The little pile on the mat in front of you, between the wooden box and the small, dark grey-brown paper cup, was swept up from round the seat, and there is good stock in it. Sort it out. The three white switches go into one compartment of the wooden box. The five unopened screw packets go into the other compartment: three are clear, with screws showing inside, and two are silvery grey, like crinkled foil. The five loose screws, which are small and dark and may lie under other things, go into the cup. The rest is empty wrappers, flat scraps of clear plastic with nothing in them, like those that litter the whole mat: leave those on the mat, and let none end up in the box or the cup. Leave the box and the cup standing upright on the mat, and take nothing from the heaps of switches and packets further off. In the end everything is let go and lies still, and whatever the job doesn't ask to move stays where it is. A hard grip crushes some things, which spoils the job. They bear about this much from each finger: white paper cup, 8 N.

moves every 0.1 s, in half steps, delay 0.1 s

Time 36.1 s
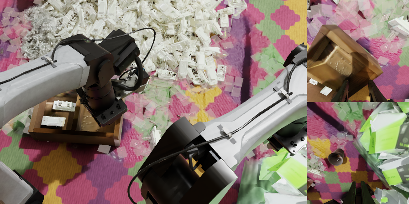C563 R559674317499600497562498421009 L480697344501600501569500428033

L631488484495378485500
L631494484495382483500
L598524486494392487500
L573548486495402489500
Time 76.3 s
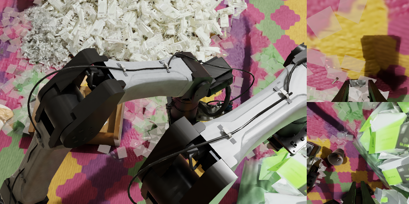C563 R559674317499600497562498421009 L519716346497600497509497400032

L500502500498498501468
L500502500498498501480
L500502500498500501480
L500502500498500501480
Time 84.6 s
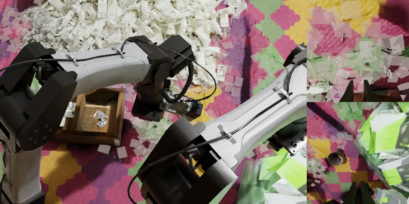C563 R559674317499600497562498421009 L503708352501600503470503405017

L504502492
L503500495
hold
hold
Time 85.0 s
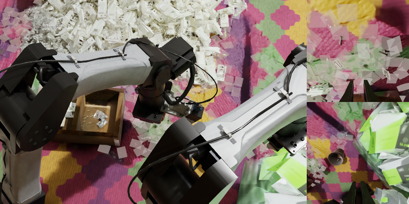C563 R559674317499600497562498421009 L503708351501600503468503405017

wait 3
L516494518499476496508
L533486538498452494508
L545484557498424492505
L553482569498404488500
L541490558499418490500
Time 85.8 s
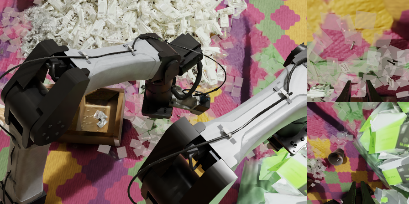C563 R559674317499600497562498421009 L507708355501600502488502401025

L527498548500438492500
L509502529497462497500
L498502515497476499500
L498494513499484498500
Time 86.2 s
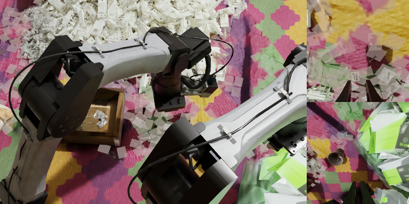C563 R559674317499600497562498421009 L510711359501600501515501401025

L498490515499488496500
L498490515501490496500
L500490515501492496500
L500490515501492496500
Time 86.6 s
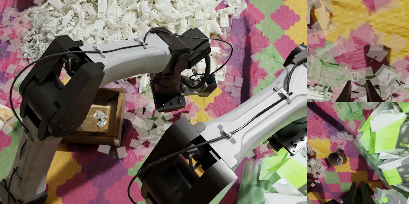C563 R559674317499600497562498421009 L510711359501600501517500401025

L500490515501492496500
L500490513501492497500
L503490510
L506492506
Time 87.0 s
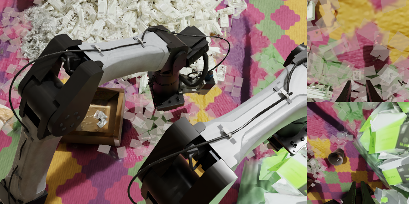C563 R559674317499600497562498421009 L510711360501600500520500402025

L506494505
L503496503
hold
hold
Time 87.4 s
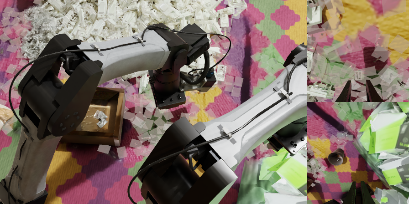C563 R559674317499600497562498421009 L510709361502600501521501402025

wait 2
L494512500497502503500
L490524501495502504500
L489532499494502506500
L491534497494502506500
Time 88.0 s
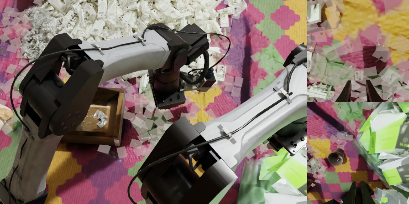C563 R559674317499600497562498421009 L510711361501600500521500402025

L494528495495504506500
L494522495495504506500
L497518497
L497514497
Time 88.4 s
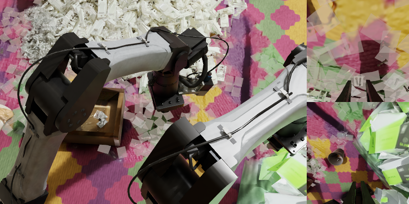C563 R559674317499600497562498421009 L509715361498600497522498402025

L497508499
L497506499
L497506499
L497506499
L497506499
L499506498
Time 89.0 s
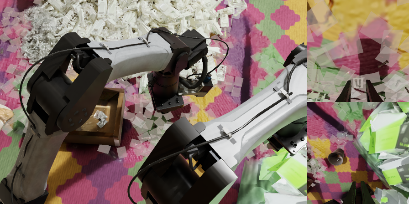C563 R559674317499600497562498421009 L508716360497600497521497402025

L497506499
L497506499
L497504499
L497504497
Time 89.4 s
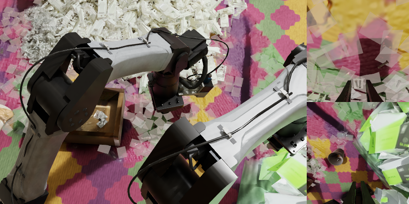C563 R559674317499600497562498421009 L509716361497600497520497402025

L497504497
L497504497
L497504497
L497504497
L497504497498500501475
L497502497498500501475
L497502497498500501488
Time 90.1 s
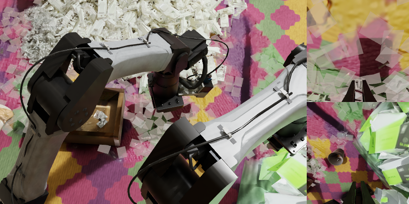C563 R559674317499600497562498421009 L509716361497600497520497402012

L497502497498500501488
L497502497498500501488
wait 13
L502488499501500497490
L505474503505500494490
L508458506508498491490
L511444509511498488490
L508406512511492488490
L505366515512486486490
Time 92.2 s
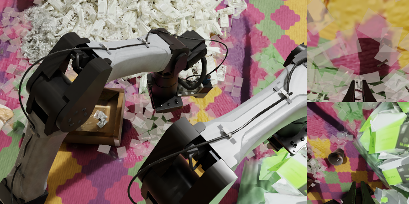C563 R559674317499600497562498421009 L508715360497600496520497402013

L476358510512472486490
L456364507516462485490
L417398490513452488490
L389440474508448493490
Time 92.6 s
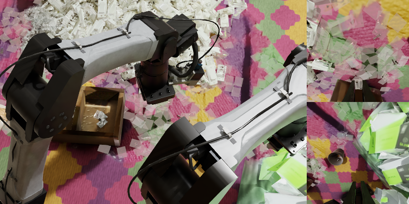C563 R559674317499600497562498421009 L500701358499600497531497405013

L375466468503446497490
L373472470505446496490
L397480479509452495490
L418488486511458495490
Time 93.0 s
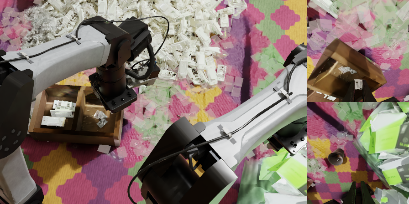C563 R559674317499600497562498421009 L476699350497600493556496417013

L450496494511472495490
L466498500509480495490
L487494506510490497490
L499490509508494498490
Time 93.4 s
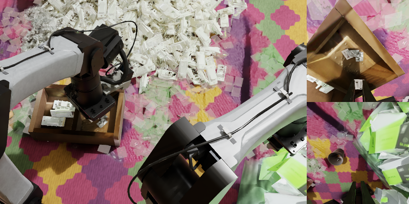C563 R559674317499600497562498421009 L466702347497600492567496426013

L506484513510496497490
L507482515510496497490
L507482515510496497490
L507482515510496497490
L507482515510496497490
L507482515510496497490
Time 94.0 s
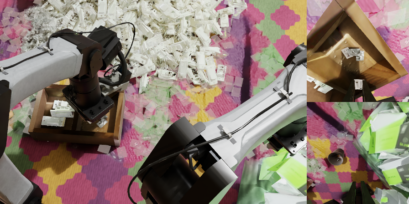C563 R559674317499600497562498421009 L466702347497600491568496427013

L507482515510498497490
L506484513510498497490
L506484513508500498490
L503488510
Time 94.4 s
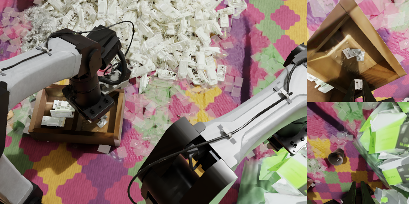C563 R559674317499600497562498421009 L466701347498600493569496428013

L502492508
L502494506
L501496504
hold
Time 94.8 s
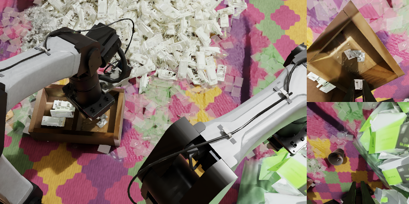C563 R559674317499600497562498421009 L466700348499600495569497428013

hold
hold
L497516499
L497534499
L496556495
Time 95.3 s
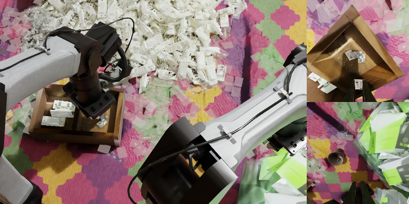C563 R559674317499600497562498421009 L468700350501600498569498428013

L488576481493500504490
L483576474487500506490
L483568472486500509490
L483550474486500509490
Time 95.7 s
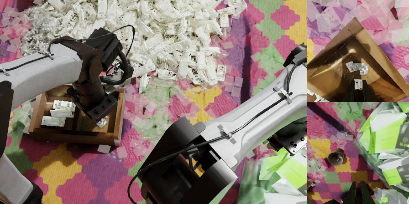C563 R559674317499600497562498421009 L468706351503600501569499428013

L486538475487500506490
L486534475489500505514
L486532475489500505509
L485532473487500506507
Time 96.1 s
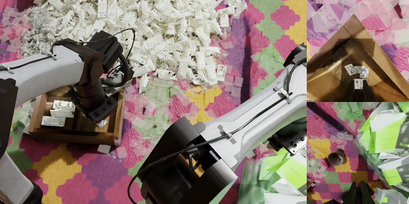C563 R559674317499600497562498421009 L468708351502600500569499428018

L486530475487500506500
L488526481489500505500
L492516488495500504500
L496506495
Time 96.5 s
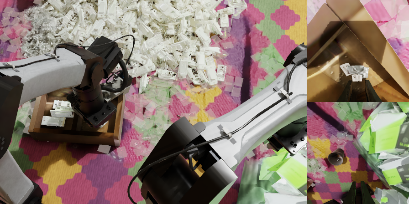C563 R559674317499600497562498421009 L466712348499600495569497428022

hold
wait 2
L504488505505500496500
L505476509510500493500
L509460514516500491500
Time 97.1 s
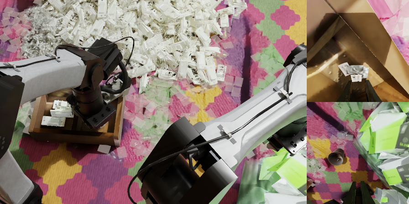C563 R559674317499600497562498421009 L466712348499600496569497428022

L510446518521500487500
L510422520519500488500
L512404519516500491500
L528412516508488493511
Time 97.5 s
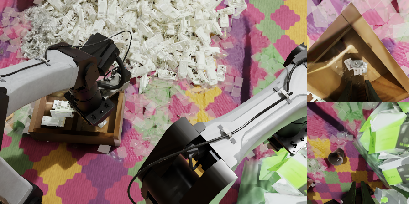C563 R559674317499600497562498421009 L466704348502600500569499428022

L547422517508476491511
L573448500505458490506
L595468487501446489500
L612480478498430488500
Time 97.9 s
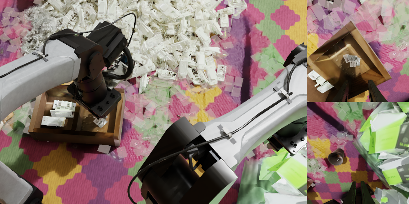C563 R559674317499600497562498421009 L475696348505600503578498437032

L620486473495420489500
L615500473495416489500
L608516477496414489500
L572542482495422491500
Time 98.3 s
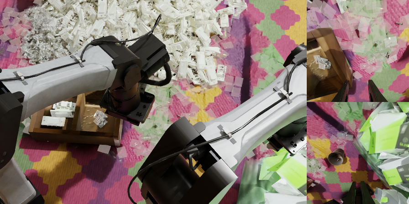C563 R559674317499600497562498421009 L490698343506600502593495463032

L541556485494430494500
L516548491495450497500
L502542485494468500500
L502524487496484501500
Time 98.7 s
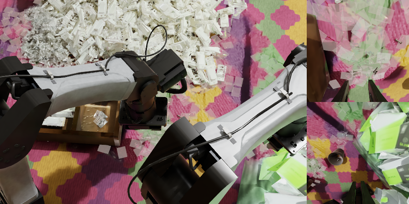C563 R559674317499600497562498421009 L497706342509600503599491493032

L503510489498492501500
L505504490
L503502491
L503502491
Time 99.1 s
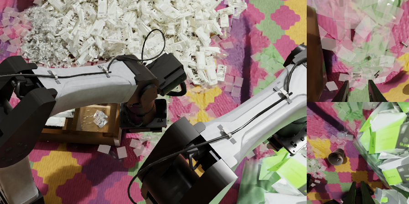C563 R559674317499600497562498421009 L497708341509600503600492498032

L504502492
L504502492
L501502496
hold
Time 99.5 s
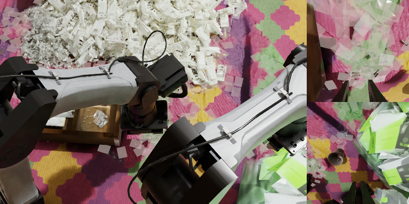C563 R559674317499600497562498421009 L497708340508600503600492498032

hold
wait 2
L503512495497500503500
L503524491495500506500
L501530491494500506500
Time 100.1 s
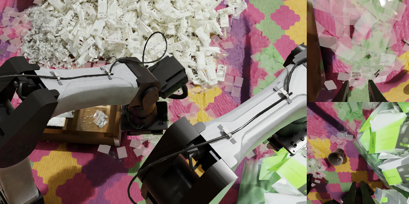C563 R559674317499600497562498421009 L497710339506600501600494498032

L498526492494500506500
L494520495494500506500
L494518495495500506500
L497512497
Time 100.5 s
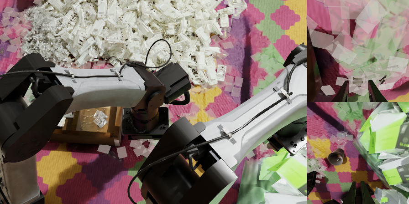C563 R559674317499600497562498421009 L496715338502600498600498498032

L499508498497500503500
L499504498
hold
hold
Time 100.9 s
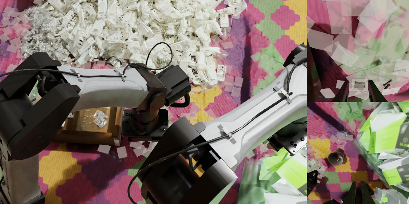C563 R559674317499600497562498421009 L496716338501600497600499498032

L503496501
L503496501
L503496501
L503496501
L505496503
L505496503
L505496503
L506496505
L505498503
L505498503
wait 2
